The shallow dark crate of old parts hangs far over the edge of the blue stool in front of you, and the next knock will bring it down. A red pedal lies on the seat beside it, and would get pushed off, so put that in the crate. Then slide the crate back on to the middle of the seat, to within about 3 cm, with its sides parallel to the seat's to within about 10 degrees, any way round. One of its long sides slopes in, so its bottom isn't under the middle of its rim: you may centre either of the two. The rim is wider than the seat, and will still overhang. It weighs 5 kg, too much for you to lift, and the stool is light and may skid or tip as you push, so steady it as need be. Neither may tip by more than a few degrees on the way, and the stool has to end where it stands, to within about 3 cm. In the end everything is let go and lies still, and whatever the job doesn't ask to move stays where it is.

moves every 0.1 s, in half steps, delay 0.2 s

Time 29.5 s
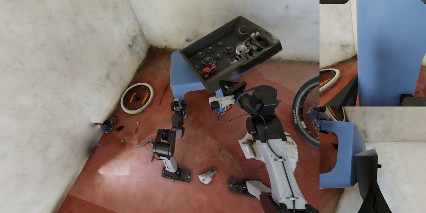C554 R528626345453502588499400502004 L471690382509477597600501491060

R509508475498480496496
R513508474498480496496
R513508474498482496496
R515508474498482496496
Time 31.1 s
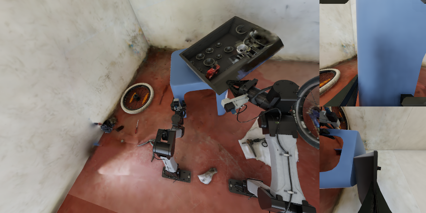C554 R534626343437501578499400501004 L471690382509477597600501491060

R527504475498484498496
R527504475498484498496
R527504475498484498496
R529504474498484498496
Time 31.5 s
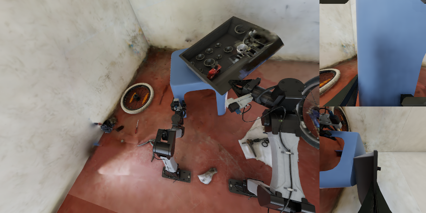C554 R537626342434501575499400500004 L471690382509477597600501491059

R529504476498484498496
R529504476498484498496
R531504476498484498496
R531504476498484498496
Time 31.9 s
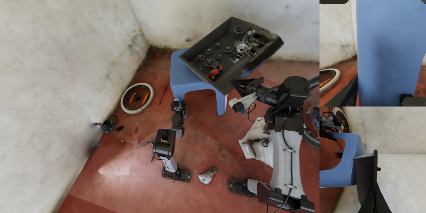C554 R539626342430501572499400500004 L471690382509477597600501491059

R529504476498486498496
R526504479498488498496
R522504479498492498496
R522504479498492498496
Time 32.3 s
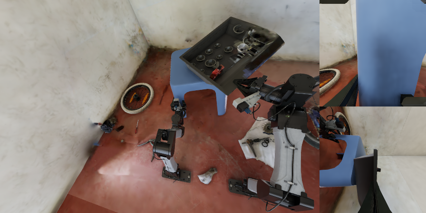C554 R540626342427501568499400500004 L471690382509477597600501491059

R520502480500494498496
R520502480500494498496
R520504480498494498496
R520504480498494498496
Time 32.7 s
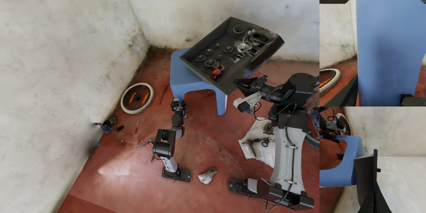C554 R541626342426501568499400501004 L471690382509477597600501491059

R520502480500494498496
R520502480500494498496
R520504480498494498496
R520504480498494498496
R520502480
R520502480
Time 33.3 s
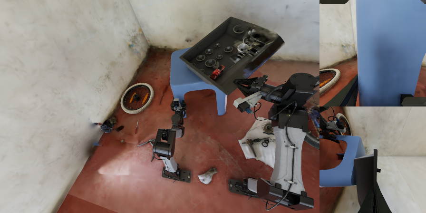C554 R541626342426501568499400501004 L471690382509477597600501491059

R522502479500494498496
R524502479500492498496
R524502479500492500496
R526502479500492500496
R526504479498490500496
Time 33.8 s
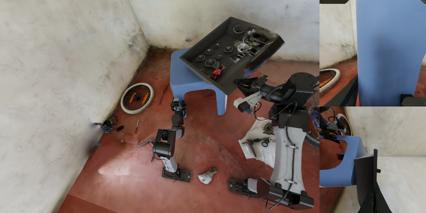C554 R541626342426501567499400501004 L471690382509477597600501491059

R526504479498492498496
R528504479498492498496
R528502479500490498496
R530502478500490500496
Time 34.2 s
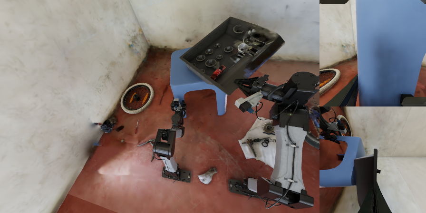C554 R541626341425501566499400501004 L471690382509477597600501491059

R530502478500490500496
R530504478498492500496
R528504481498492498496
R530502480498492498496
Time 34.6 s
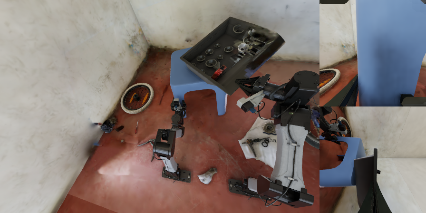C554 R542626341423501564499400500004 L471690382509477597600501491059

R532502480500490498496
R530502480500492500496
R530502480500492500496
R530504480500492500496
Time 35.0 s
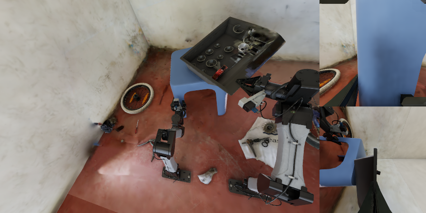C554 R543626341422502563499400501004 L471690382509477597600501491059

R532502480498492500496
R532502480498492500496
R532502480500492500496
R532502480500492500496
